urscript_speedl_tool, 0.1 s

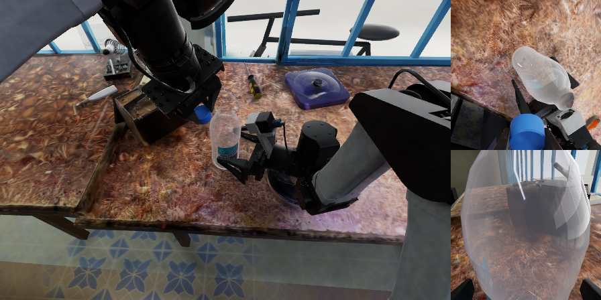R 11 416 312, -92 9 39, 39 3 92, 93. L -41 272 274, 20 96 20, 71 -28 64, 29. Camera 486, 0 81 58, 100 0 0

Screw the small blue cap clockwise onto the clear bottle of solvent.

speedl(in_tool([0.000, 0.000, 0.000, 0.00, 0.00, 0.00]), a=5) # right
rq_move(0) # right
speedl(in_tool([-0.002, -0.003, 0.009, 0.00, 0.00, 0.00]), a=5) # left
rq_move(204) # left
